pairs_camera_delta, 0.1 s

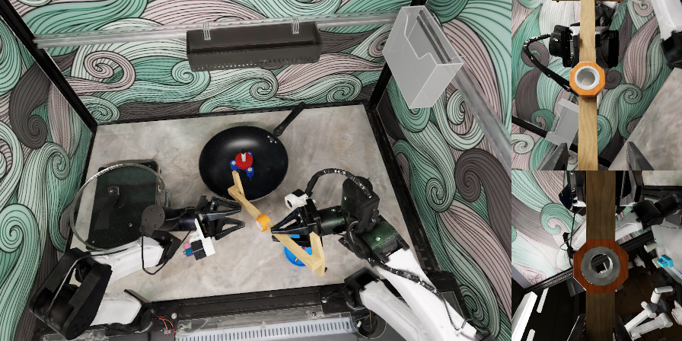R 48 137 665, -97 23 -1, 18 81 56, 18. L -43 113 743, 98 -8 -18, 17 82 55, 44. Camera 968, -3 -52 -86

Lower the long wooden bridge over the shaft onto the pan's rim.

R: position x=+0 y=-1 z=-2 rotation rx=+0.8 ry=-0.7 rz=+0.0 grip=-17 | L: position x=+1 y=-8 z=-6 rotation rx=+1.5 ry=+0.2 rz=-1.2 grip=+1
